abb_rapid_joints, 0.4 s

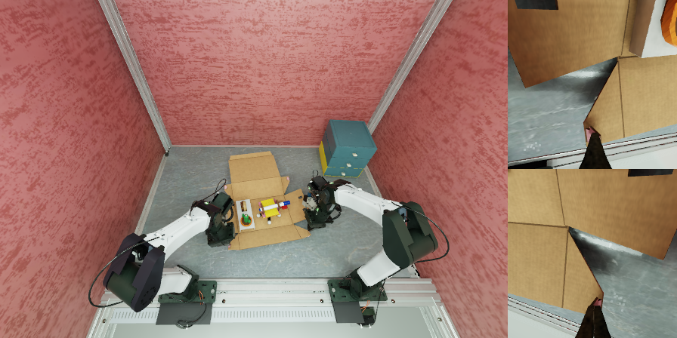R joints 23 93 59 -60 -17 11, 216 -164 63, -17 23 -96, 17 -95 -26, 0. L joints -28 74 42 -54 16 -38, 157 169 61, -8 -27 -96, 16 -95 25, 0. Camera -130 85 869, 64 -2 -77, -1 -100 2
T_ROB_R: MoveAbsJ [23.0,92.9,58.7,-59.6,-17.0,11.2], vmax, fine, tool0;
T_ROB_R: g_MoveTo 0.0;
T_ROB_L: MoveAbsJ [-28.0,74.4,41.9,-53.6,15.7,-37.7], vmax, fine, tool0;
T_ROB_L: g_MoveTo 0.0;

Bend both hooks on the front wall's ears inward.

T_ROB_R: MoveAbsJ [21.1,92.0,65.0,-66.2,-17.1,9.7], vmax, fine, tool0;
T_ROB_L: MoveAbsJ [-24.7,72.8,48.0,-60.8,16.5,-34.4], vmax, fine, tool0;
